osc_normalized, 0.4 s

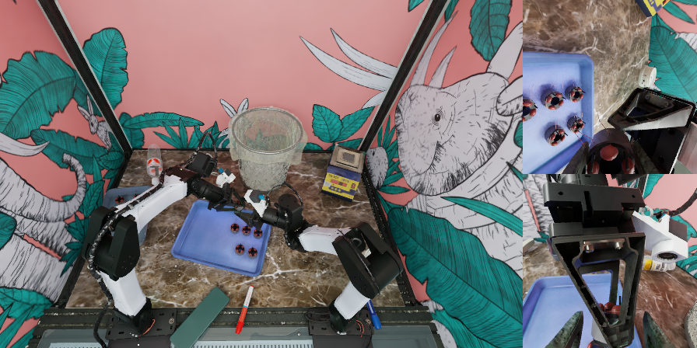R 323 12 174, 42 89 -16, 91 -42 6, 53. L 323 21 175, -5 -78 -62, -8 -61 78, 35. Camera -125 -23 900, 63 -4 -77, -1 -100 4

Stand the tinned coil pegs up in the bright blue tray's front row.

[-0.054, -0.118, -0.085, 0.009, 0.000, -0.009, -0.77, 0.013, 0.071, 0.048, 0.013, -0.007, -0.012, 0.52]
